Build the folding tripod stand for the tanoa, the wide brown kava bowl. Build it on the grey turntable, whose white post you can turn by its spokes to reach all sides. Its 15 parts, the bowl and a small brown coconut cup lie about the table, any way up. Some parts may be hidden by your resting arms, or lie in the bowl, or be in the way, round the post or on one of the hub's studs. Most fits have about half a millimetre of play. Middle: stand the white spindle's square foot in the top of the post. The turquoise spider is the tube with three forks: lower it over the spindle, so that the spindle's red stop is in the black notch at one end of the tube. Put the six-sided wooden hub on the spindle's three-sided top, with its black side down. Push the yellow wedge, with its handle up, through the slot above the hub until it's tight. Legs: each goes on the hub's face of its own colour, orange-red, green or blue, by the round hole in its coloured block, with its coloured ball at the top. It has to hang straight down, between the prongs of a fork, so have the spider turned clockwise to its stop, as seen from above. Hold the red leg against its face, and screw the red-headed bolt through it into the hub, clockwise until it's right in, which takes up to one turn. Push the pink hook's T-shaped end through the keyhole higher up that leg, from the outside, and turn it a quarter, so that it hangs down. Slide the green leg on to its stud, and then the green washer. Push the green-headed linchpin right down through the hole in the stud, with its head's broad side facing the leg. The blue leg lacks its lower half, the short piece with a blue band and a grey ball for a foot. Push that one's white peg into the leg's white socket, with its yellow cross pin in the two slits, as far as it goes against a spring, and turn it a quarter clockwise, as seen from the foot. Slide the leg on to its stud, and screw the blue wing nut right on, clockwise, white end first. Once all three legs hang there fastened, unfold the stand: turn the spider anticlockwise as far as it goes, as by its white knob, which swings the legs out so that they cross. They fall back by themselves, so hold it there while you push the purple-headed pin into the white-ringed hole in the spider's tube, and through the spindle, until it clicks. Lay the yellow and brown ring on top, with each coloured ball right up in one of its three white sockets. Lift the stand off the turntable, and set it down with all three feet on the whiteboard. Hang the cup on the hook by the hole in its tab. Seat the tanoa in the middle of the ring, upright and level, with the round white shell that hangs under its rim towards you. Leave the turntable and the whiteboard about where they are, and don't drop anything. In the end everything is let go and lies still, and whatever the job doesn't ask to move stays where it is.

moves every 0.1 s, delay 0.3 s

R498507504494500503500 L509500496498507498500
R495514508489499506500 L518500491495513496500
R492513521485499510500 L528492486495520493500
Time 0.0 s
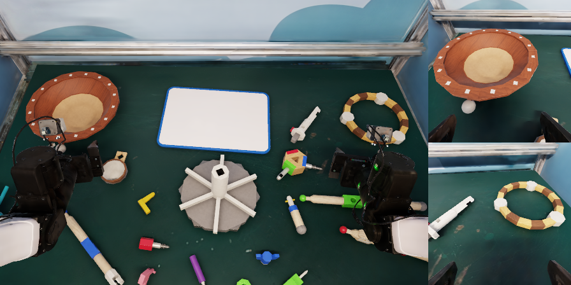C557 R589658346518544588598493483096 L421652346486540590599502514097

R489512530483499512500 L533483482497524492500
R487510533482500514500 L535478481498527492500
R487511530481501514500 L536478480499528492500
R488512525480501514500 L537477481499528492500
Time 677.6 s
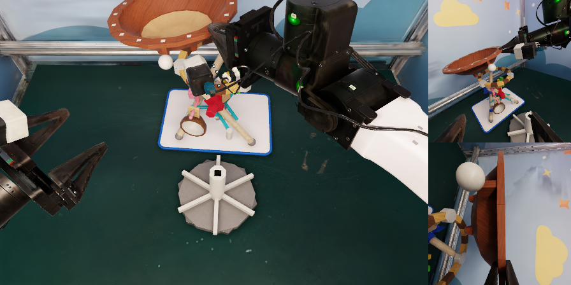C557 R502579356434519573487402514007 L459584310563501577577510437075

R530525504501497500493
R518525506501497500493
R509530508501497500493
R502530509502497501493
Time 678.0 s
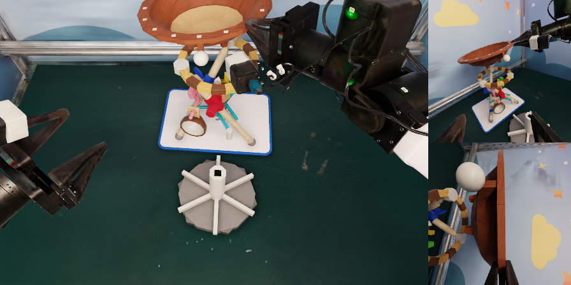C557 R517578355434518573488402513007 L459584310563501577577510437075

R499527507502498501493
R496526506502498501493
R496521507503498501493
R496518507503498502493
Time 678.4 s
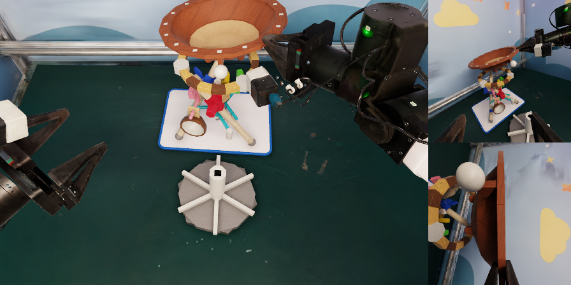C557 R523586355435520573487402516007 L459583310563501577577510437075

R496514507503498502493
R495514507502499501493
R495514507
R495516506
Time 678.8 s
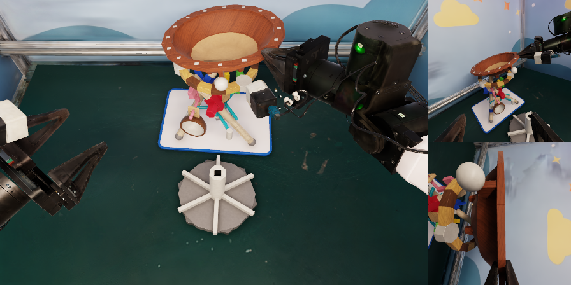C557 R523592355435521573487402516007 L459583310563501577577510437075

R495519506
R495520506
R495518506
R495514506
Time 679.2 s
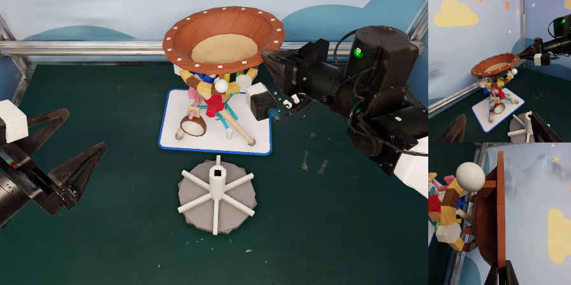C557 R524593355435520573487402516007 L459583310563501577577510437075

R495511506
R495511506
R495511506
R495511506
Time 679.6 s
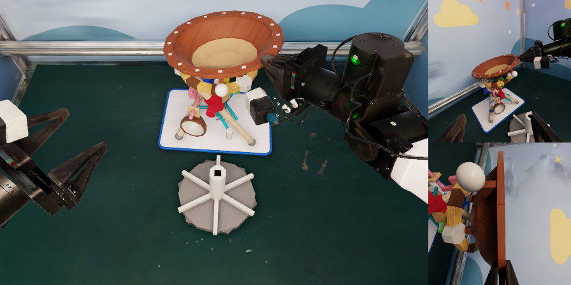C557 R524595355435520573487402515007 L459583310563501577577510437075

R496510506
R497509505
R498508503
R499507501
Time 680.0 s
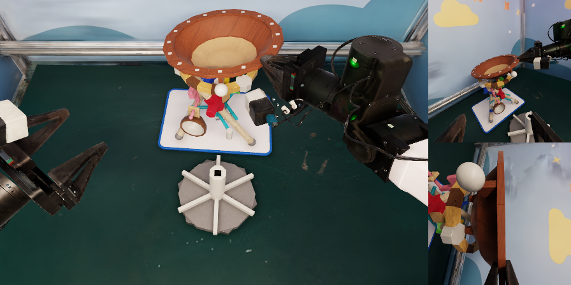C557 R523596356435518573488402513007 L459583310563501577577510437075

R499503500
R500502500
R500502500
hold
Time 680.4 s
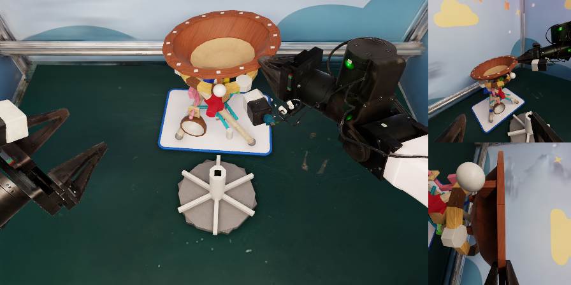C557 R523597357434518573488402514007 L459583310563501577577510437075

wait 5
R499497500503499503493
R499492500508499507493
R499496500511499509493
R499497500511500509493
R500494500510500508493
R500493501508500507493
R501494501507500506493
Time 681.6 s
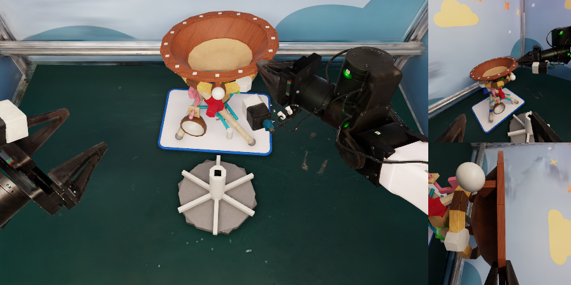C557 R522600357433513573491401510007 L459583310563501577577510437075

R500495500506500505493
R501497499506501504493
R501495500505501503493
R501494500504501503493
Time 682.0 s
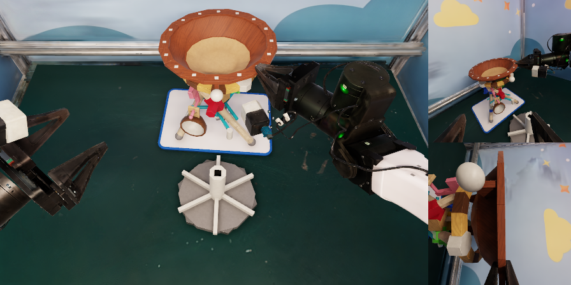C557 R522602357432507573496400505007 L459583310563501577577510437075

R501493501503501502493
R501493500503501502493
R502493500503501502493
R502493500503501502493
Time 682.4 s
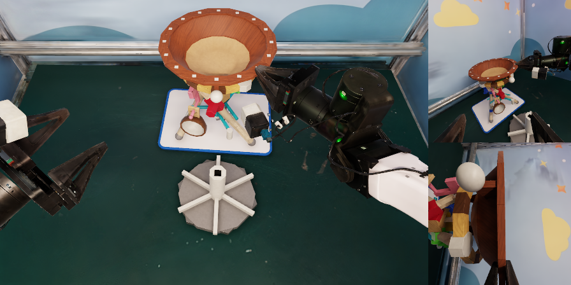C557 R522602357432504573498400503007 L459583310563501577577510437075

R502493501502501502493
R501494500
R501495501
R501497501
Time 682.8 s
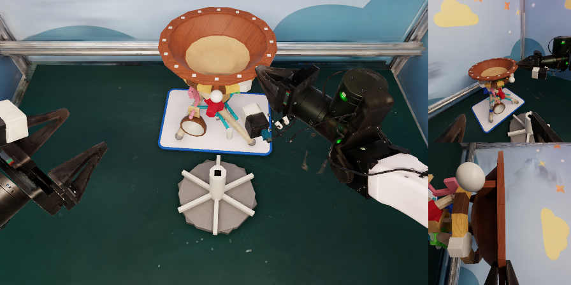C557 R522602357432503573499400502007 L459583310563501577577510437075

R501498501
hold
hold
hold
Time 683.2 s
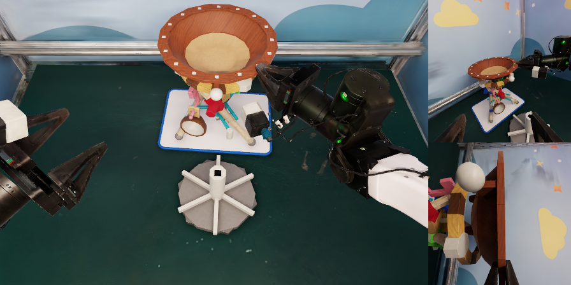C557 R522601357432501573500400501007 L459583310563501577577510437075

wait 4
R501501500
R501503501502500500493
R501505501
R500508501
R501513500499500499493
R501515500
R501513500
R500511500
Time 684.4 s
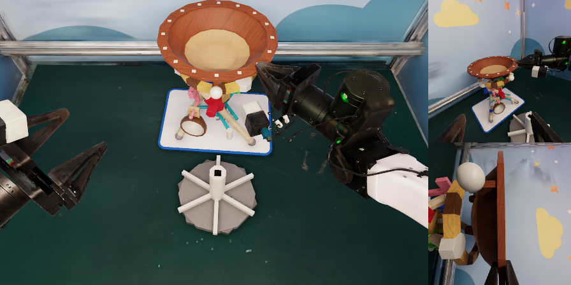C557 R522601357432499573501400499007 L459583310563501577577510437075

R501509500
R501509500
R501508500
R501508500
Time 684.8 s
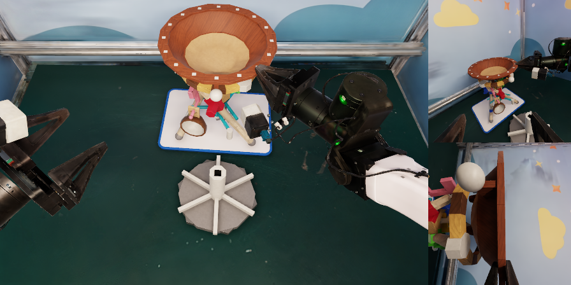C557 R522602357432500573500400500007 L459583310563501577577510437075

R500508500
R500505500
R501502500
R500502500
R500502500
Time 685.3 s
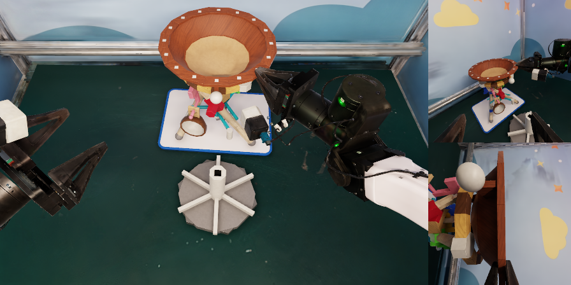C557 R522604357432500573500400501007 L459583310563501577577510437075

hold
R500502500
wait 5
R500502500499500500527
R500502500499500500527
R503503496499500500521
R507508492497499499500
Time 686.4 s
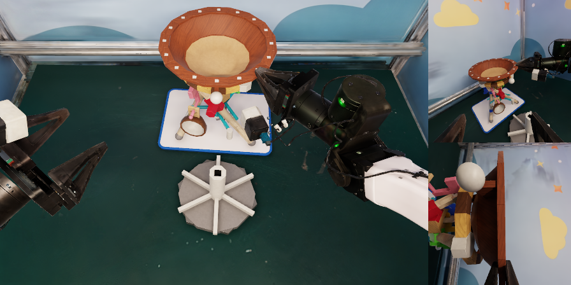C557 R522603357432500573500400500010 L459583310563501577577510437075

R512510486496500499500
R514507483496500499500
R511503482497499499500
R506503487497498499500
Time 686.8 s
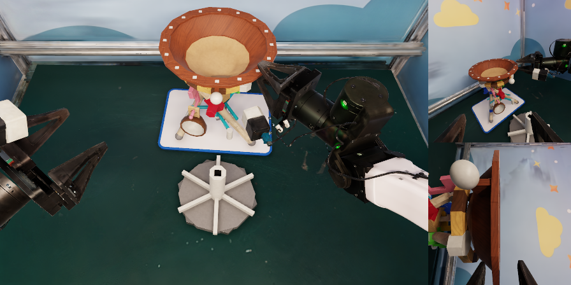C557 R524603356433498574501400498033 L459583310563501577577510437075

R505507489496498499500
R505511490495498498500
R506511490495499498500
R506508490495499499500
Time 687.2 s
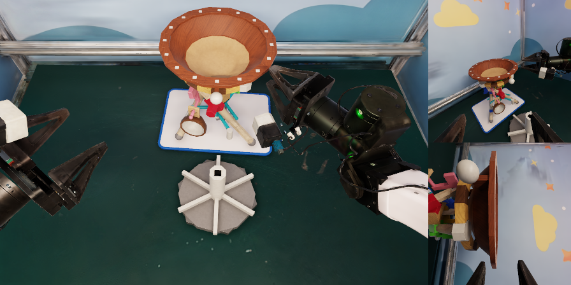C557 R527601352433496574501400496033 L459583310563501577577510437075

R505509490495499499500
R505511490494499499500
R504512491494499499500
R502511494494499499500
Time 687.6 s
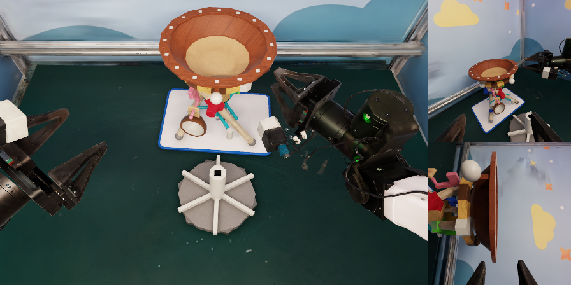C557 R530601350433496574501400495033 L459583310563501577577510437075

R500511495494499499500
R499512497493499499500
R500512497493499499500
R500512497493499499500
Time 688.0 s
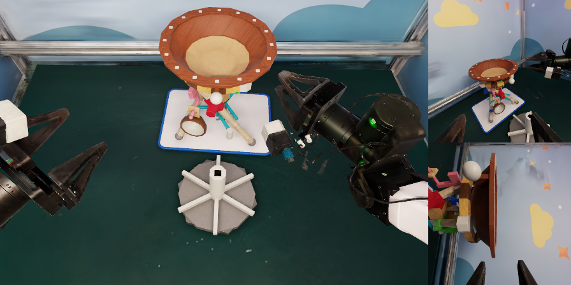C557 R531601349433496574501400495033 L459583310563501577577510437075

R500511497494499499500
R499509498495499499500
R500507499496499499500
R500504500
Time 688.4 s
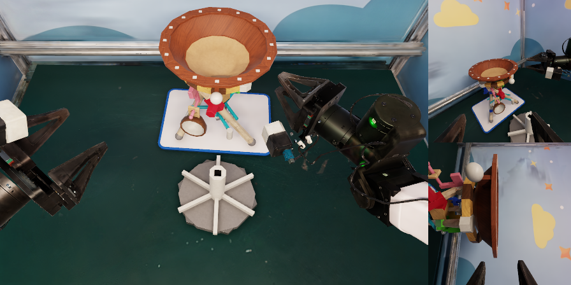C557 R531602348433497574500400497033 L459583310563501577577510437075

hold
hold
R500497500
R500497500
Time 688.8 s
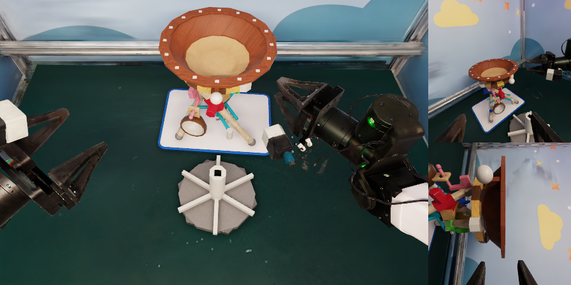C557 R531605348432502574499400501033 L459583310563501577577510437075

R500497500
R500497500
R500497500
R500497500
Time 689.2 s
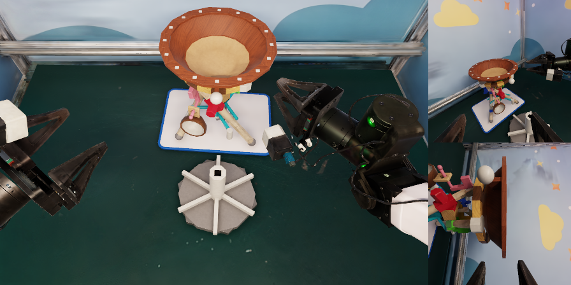C557 R531605348432502574499400502033 L459583310563501577577510437075

R500498500
R500498500
R500498501
R500498501
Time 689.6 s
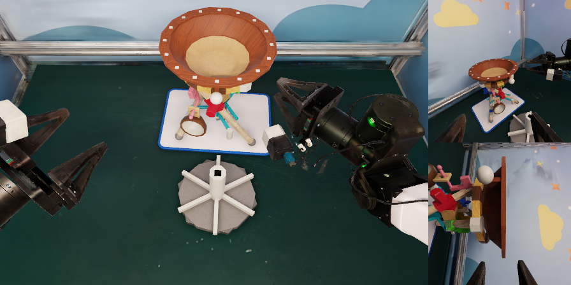C557 R531605348432502574499400501033 L459583310563501577577510437075

R500498501
R500498500
hold
hold
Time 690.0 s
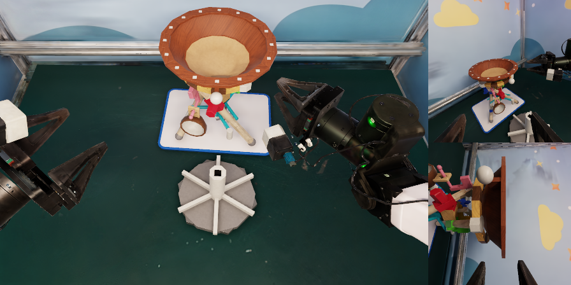C557 R531604348432502574499400501033 L459583310563501577577510437075

hold
R500498500
done
